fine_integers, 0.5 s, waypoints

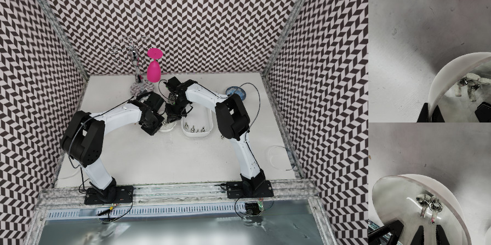R 341 42 74, -10 42 -90, 12 -89 -43, 16. L 298 102 68, 20 -19 -96, 73 -63 28, 6. Camera -184 -2 891, 53 -3 -85, -4 -100 1
34050,4200,7393,-26894,-1856,934,1592,29816,10229,6845,26194,11987,1577,562

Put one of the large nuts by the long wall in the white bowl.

34220,3682,8979,-26977,-1971,826,1281,29815,10230,6844,26201,11990,1565,0
